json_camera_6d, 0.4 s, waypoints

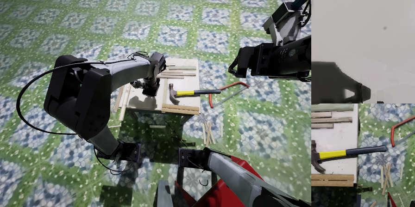R 268 -98 296, 7 -11 99, 100 6 -7, 92. L -16 -59 594, 7 32 95, 29 -91 28, 25. Camera 560, -4 -35 -94
{"right": {"position": [0.268, -0.098, 0.296], "rotation": [0.053, -0.992, -0.112, 0.996, 0.060, -0.065], "gripper": 0.092}, "left": {"position": [-0.016, -0.059, 0.594], "rotation": [-0.954, -0.257, 0.152, 0.291, -0.913, 0.285], "gripper": 0.025}}

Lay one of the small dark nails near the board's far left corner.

{"right": {"position": [0.268, -0.098, 0.296], "rotation": [0.053, -0.992, -0.112, 0.996, 0.060, -0.066], "gripper": 0.092}, "left": {"position": [-0.016, -0.047, 0.611], "rotation": [-0.955, -0.260, 0.141, 0.293, -0.895, 0.337], "gripper": 0.025}}
